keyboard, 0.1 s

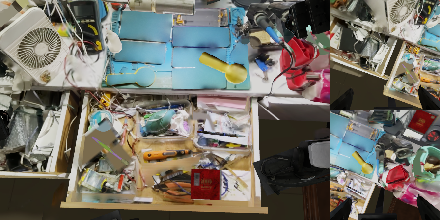R 252 563 372, -16 88 44, 95 2 31, 92. L -420 550 154, -16 86 49, 95 1 30, 92. Camera 863, -9 95 30, 100 9 0

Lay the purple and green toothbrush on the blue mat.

L> d5 f6 w3 k1 e3 x40
